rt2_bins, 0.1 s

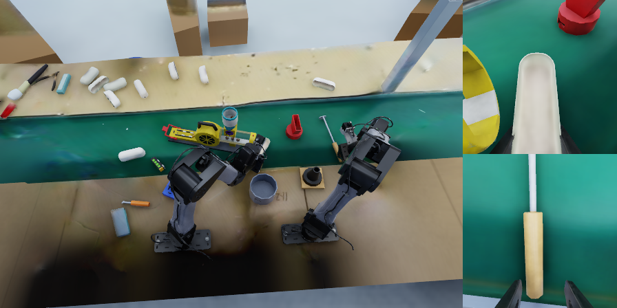R 305 -436 18, 31 3 -95, 12 -99 1, 42. L 331 -77 16, 65 -48 -59, -59 -80 0, 35. Camera -193 49 982, 48 -1 -88, -6 -100 -2

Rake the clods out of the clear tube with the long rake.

0 128 129 126 129 129 128 141 128 128 128 128 128 128 255
